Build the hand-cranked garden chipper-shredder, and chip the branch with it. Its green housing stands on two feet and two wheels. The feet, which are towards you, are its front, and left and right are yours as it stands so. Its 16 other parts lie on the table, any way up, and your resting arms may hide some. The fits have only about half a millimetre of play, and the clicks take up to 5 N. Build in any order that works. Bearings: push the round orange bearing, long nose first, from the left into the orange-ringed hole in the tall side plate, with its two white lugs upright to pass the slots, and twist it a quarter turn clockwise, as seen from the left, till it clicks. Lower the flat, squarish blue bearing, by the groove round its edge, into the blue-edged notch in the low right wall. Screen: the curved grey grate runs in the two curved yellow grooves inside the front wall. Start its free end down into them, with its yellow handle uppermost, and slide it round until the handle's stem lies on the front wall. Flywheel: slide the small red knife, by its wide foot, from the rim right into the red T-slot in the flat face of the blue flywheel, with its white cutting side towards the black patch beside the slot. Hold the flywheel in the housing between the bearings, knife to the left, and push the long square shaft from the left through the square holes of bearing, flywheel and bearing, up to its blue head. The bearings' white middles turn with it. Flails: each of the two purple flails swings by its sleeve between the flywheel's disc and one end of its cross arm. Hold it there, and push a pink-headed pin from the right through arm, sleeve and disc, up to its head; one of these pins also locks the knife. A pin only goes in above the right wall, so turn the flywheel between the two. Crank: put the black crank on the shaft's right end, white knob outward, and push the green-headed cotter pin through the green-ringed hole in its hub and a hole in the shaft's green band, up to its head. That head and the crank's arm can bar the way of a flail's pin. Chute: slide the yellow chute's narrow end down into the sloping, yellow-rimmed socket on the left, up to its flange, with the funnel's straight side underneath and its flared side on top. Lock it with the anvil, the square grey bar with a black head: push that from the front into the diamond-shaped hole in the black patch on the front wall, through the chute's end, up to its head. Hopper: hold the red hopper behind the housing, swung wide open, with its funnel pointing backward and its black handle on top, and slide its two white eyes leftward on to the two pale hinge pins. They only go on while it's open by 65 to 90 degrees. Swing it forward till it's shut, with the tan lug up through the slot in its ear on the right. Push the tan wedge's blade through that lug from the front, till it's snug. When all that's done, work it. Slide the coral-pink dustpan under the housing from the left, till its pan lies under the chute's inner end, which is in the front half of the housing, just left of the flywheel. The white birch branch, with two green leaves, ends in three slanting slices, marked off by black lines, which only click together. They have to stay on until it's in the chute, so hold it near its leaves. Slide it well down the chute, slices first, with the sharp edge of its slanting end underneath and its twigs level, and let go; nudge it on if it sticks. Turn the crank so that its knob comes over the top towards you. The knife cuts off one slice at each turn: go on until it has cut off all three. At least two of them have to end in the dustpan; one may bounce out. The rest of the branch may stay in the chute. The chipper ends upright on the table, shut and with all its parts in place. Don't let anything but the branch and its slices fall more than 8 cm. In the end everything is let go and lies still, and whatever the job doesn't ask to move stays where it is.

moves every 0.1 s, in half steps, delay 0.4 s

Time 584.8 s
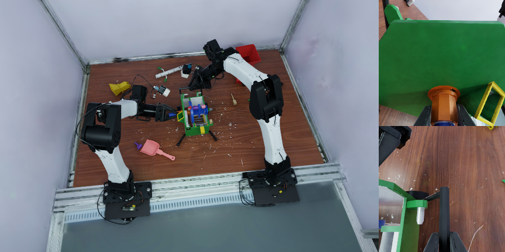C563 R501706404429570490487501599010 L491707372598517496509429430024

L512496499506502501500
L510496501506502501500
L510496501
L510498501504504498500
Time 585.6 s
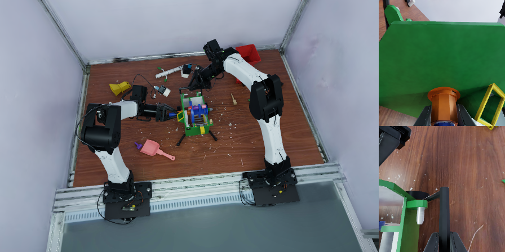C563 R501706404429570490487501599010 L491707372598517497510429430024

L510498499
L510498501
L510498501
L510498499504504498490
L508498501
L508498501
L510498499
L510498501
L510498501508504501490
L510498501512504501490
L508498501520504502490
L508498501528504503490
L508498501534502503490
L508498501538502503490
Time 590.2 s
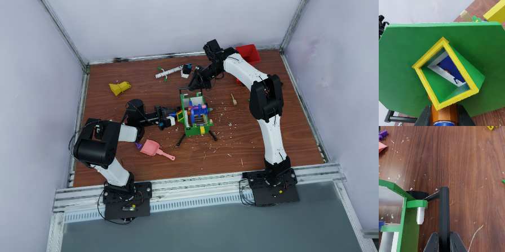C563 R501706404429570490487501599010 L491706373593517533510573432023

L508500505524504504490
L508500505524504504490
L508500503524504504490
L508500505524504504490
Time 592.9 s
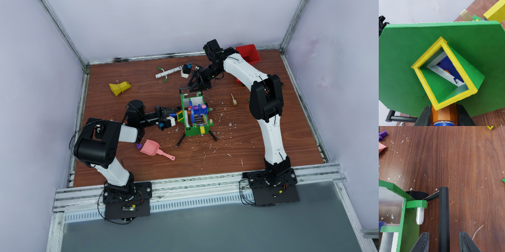C563 R501706405429570490488501599029 L491706373593517534511574433023

R558448503501504506500
R572432505505510514500
R580430481506516525492
R576418465511516533492
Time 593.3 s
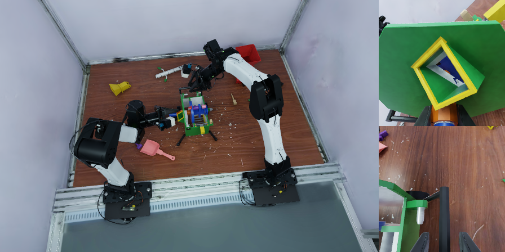C563 R502706404430571489487502599029 L491706373593516534511574433023

R563420451517514538490
R554432437512512539494 L496500504
R533444443507506533500 L493498507
R526454454513506533494 L493498507
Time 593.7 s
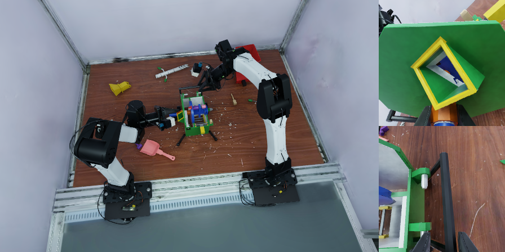C563 R516705404427568496497502600023 L491706372593516533511574434023

R528460460517508534494 L493500507
R530468455513508531500 L493498507
R520462452517504534495 L495500506
R510460455521500536495 L495498506
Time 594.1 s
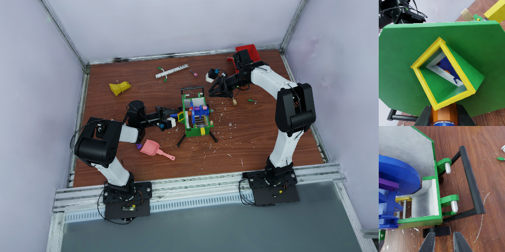C563 R524702394419559502503501600015 L492706372593516532510574434023

R506466456519498534500 L495500506
R489462467517492532500 L495500506
R476456482519488530500 L495500506
R467456485518486526500 L496500504
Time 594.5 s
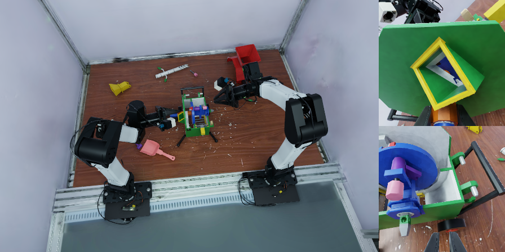C563 R529705383414550506507501600006 L492706372593516532510575434023

R469460485516486524500 L496500504
R471462487512488519495 L496500504
R475464492511492515495 L498500504
R476468494507494511500 L498500504
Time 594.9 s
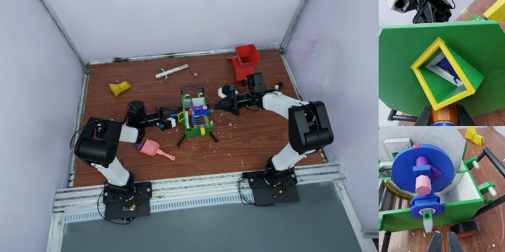C563 R528706379409540506506498600005 L492706372593516532510575434023

R476472494505494509500 L498500504
R476476494505494509500 L498500504
R482478494505496509500 L498500504
R488480497503498506500 L498500504
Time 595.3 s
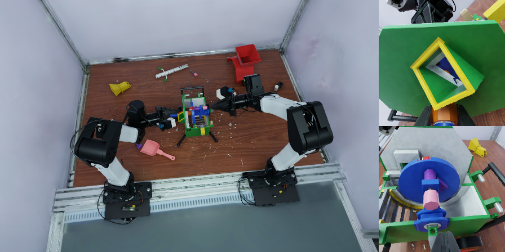C563 R524704377407536504502495600000 L492706372593516532510575435023

R494484497503498506500 L498500504
R494482499504498504500 L498500504
R496484498504498504500
R496484498
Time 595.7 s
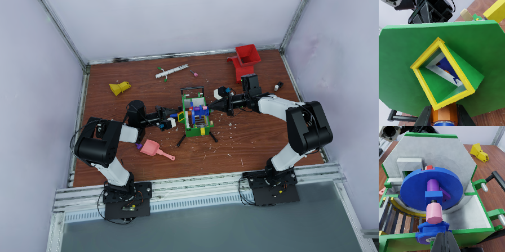C563 R522703377406534502500494600000 L492706372593516532509575435023

R496486498
R498486498
R498488498
R498490498
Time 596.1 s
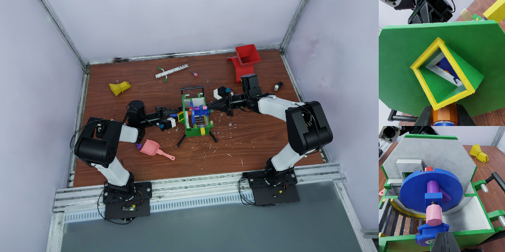C563 R521702377406533503501494600000 L492706372593516532509575435023

R500490498
R500492500
R500494500
hold
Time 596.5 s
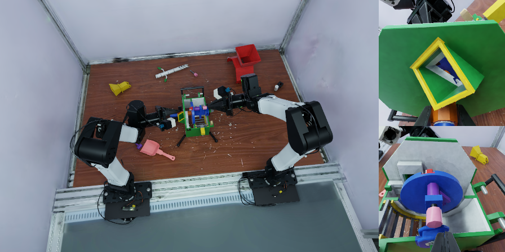C563 R521702377405533502500494600000 L492706372593516532509575435023

hold
hold
R501498494504504500500
R499498486508506501500
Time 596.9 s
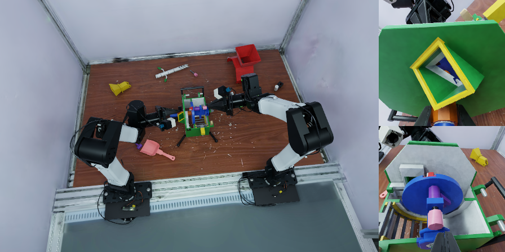C563 R521701376405532502500493600000 L492706372593516532509575435023

R499500486506506501500
R498502498504506498500
R497506510502506498500
R497510510500506496500
R495510508500506496500
R495512506500504496500
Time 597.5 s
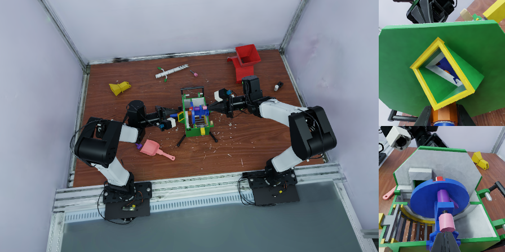C563 R520699373405530503500490599000 L492706372593516532509575435023

R496510504
R494510501
R494510501500502498500
R494508501
